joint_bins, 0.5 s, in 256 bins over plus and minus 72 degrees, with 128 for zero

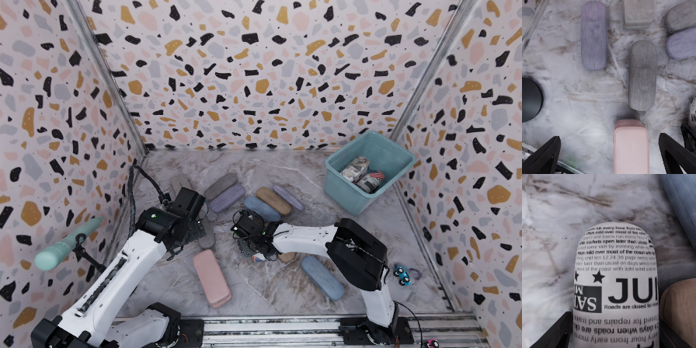R joints 59 118 77 -26 15 30, 275 64 15, 43 18 -89, 42 -91 2, 70. L joints -23 64 61 -71 -21 -47, 220 275 180, 39 22 -89, 46 -89 -2, 93. Camera -130 58 878, 64 -3 -77, -2 -100 2

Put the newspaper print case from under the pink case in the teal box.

128 128 130 126 128 129 53 128 128 128 128 128 128 252
